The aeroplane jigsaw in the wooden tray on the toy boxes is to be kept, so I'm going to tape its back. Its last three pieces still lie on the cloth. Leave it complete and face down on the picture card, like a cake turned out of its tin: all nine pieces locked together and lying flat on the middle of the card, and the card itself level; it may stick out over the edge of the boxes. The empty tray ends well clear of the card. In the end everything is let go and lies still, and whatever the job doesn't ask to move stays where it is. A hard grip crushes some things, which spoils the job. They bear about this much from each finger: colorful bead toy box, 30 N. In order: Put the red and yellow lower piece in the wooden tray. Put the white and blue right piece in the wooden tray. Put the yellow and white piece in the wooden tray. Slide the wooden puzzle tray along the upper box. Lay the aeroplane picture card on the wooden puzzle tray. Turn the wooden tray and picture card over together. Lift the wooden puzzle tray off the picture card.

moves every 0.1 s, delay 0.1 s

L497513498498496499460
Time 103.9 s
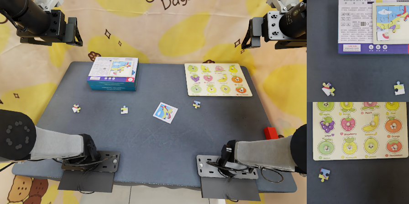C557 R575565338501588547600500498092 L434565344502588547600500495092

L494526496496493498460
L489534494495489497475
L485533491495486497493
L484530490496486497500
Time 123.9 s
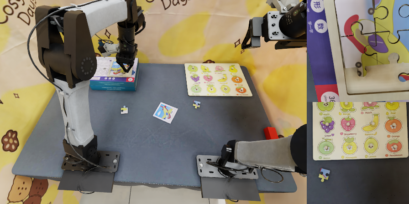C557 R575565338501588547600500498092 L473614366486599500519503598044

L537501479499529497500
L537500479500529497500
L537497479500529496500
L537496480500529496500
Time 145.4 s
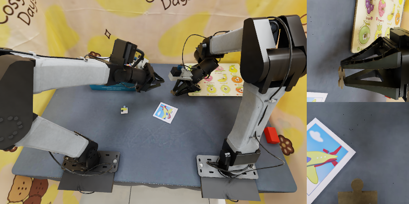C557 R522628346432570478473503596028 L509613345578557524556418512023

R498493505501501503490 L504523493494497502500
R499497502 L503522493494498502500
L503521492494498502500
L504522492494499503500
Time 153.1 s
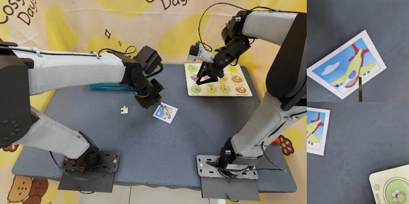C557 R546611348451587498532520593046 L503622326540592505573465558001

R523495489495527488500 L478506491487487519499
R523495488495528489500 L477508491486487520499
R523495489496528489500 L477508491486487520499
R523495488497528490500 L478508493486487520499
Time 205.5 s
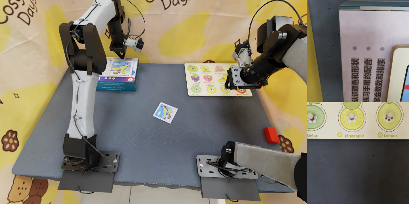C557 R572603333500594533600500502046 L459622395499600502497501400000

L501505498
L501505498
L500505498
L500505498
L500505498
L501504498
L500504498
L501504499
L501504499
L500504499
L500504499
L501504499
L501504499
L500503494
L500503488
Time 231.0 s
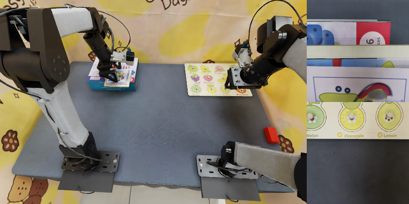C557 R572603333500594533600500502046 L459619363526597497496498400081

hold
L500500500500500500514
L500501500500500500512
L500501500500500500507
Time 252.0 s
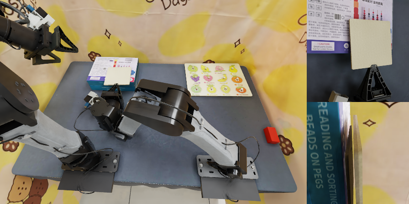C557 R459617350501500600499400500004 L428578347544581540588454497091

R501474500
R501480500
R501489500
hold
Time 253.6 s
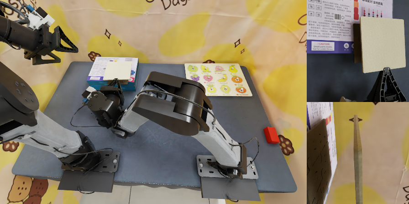C557 R463606349501501600497400501004 L428578347544581540588454497091

R532465499501496502497
R534474500500496501497
R525486502500497500497
R525490501500497500497
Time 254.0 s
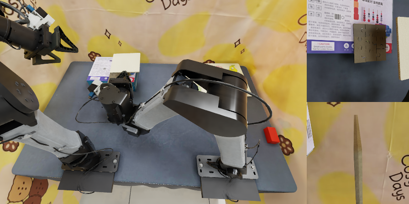C557 R474595347500500600499400500004 L428578347544581540588454497091

R529492500500496500497
R526492501500497501497
R527491501501497502497
R530494499501496502497
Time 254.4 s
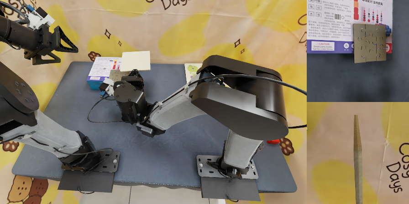C557 R484593346498501600498400501004 L428578347544581540588454497091

R526498500500497501497
R527499500499496501497
R530502499498496501497
R525505499498496501497
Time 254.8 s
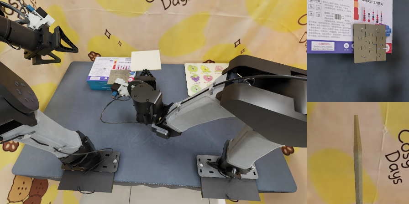C557 R496593345496502600497400502004 L428578347544581540588454497091

R524510499494496502497
R526517499489496501497
R523513499490497504497
R519514500490498508497
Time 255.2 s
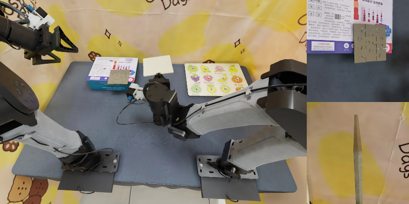C557 R507597343495511599491401511004 L428578347544581540588454497091

R518525499487498507497
R515525499489498506497
R510528500489499507497
R508534500487499506497
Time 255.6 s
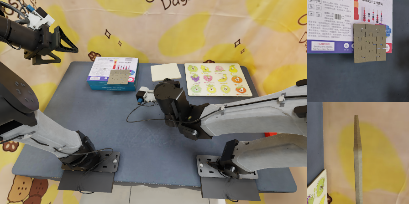C557 R512604342494523597493403522004 L428578347544581540588454497091

R507532500488500504497
R503532501489500505497
R500532501489500505497
R501536501489500502497
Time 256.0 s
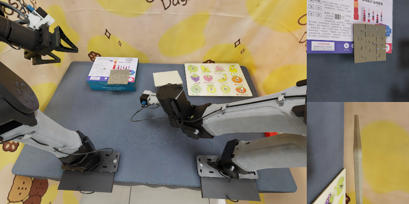C557 R514613342493533594494406533004 L428578347544581540588454497091

R501529500491500502497
R501525501492500502497
R500522501493500502497
R501523501493500501497
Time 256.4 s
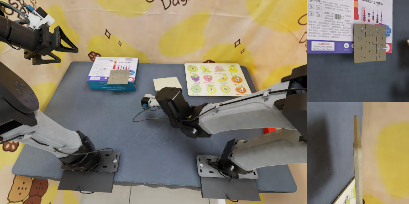C557 R515619342493540591495408540004 L428578347544581540588454497091

R500521500494500501497
R501516501496501501497
R501514501497501501497
R501514502
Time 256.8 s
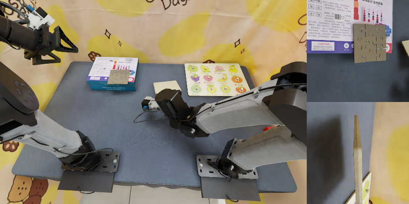C557 R515623342492543590494410543004 L428578347544581540588454497091

R501515502
R501515501
R501514501
R501511501
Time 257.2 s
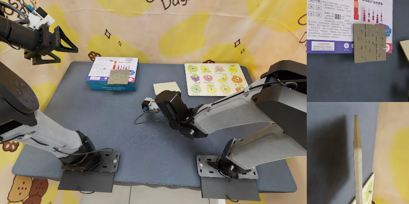C557 R515625342492543590494410543004 L428578347544581540588454497091

R501509501
R501507502
R501507502
R501507502
R501507502
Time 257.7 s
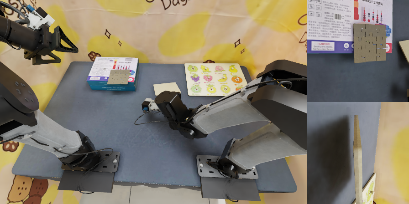C557 R515626342492544590494410543004 L428578347544581540588454497091

R501506501
R500503501
hold
hold
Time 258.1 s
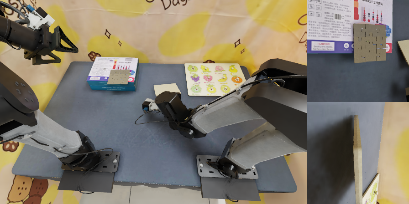C557 R515627342493545589495411544004 L428578347544581540588454497091

hold
hold
R500500500500500500514
R500500500500500500509
R500500500500500500506
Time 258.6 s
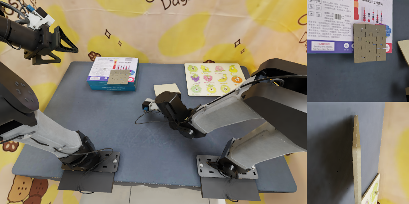C557 R515627342493545589495411544014 L428578347544581540588454497091

hold
hold
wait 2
R500508498500500500507
R500515495500500500507
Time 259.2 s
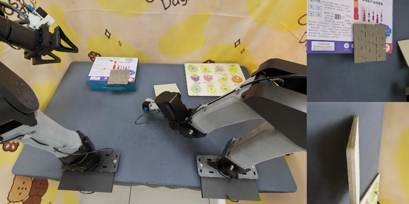C557 R515627342492544590496410544016 L428578347544581540588454497091

R502521492
R504521492
R502511490
R502504487
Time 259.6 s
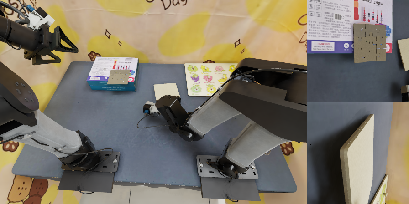C557 R515634341493545589496411545019 L428578347544581540588454497091

R502498483
R503495480
R503485485
R503477491503502501500
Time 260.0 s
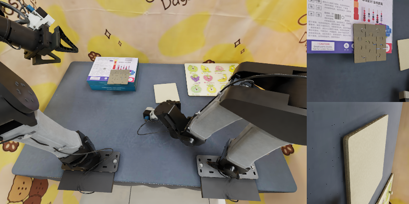C557 R516634335492547588493412547019 L428578347544581540588454497091

R502469494504502502531
R500466494503502502531
R498472497503502503515
R493477502504502505500
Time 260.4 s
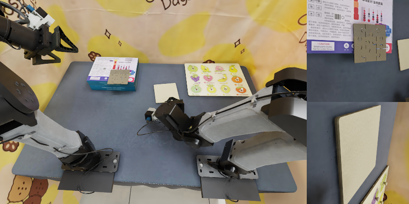C557 R518628332494548588492412547050 L428578347544581540588454497091

R491483503504501504500
R493487502504500502500
R493487502504500502500
R493488502503500502500
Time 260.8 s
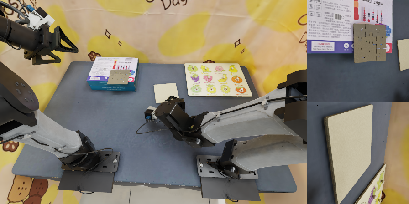C557 R518627332494547588494412546050 L428578347544581540588454497091

R494489503503500502500
R496492502
R499497501
hold
